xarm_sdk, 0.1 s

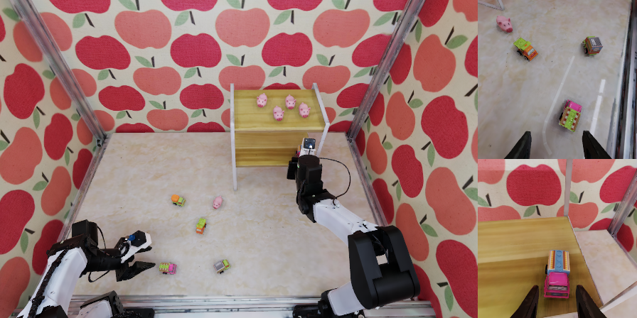R 452 -266 196, 94 -14 -32, -14 -99 0, 38. L 160 226 91, 26 -72 -64, -92 -38 5, 52. Camera -110 -40 890, 63 -1 -78, -2 -100 0
right.set_servo_cartesian([451.7, -265.9, 195.6, 179.5, -71.1, -7.7])
right.set_gripper_position(352)
left.set_servo_cartesian([160.0, 226.4, 91.3, 175.3, -50.0, -64.2])
left.set_gripper_position(475)

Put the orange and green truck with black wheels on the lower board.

right.set_servo_cartesian([403.0, -260.0, 194.2, 178.7, -68.6, -8.0])
right.set_gripper_position(356)
left.set_servo_cartesian([167.6, 242.5, 101.7, 173.7, -47.2, -54.3])
left.set_gripper_position(507)
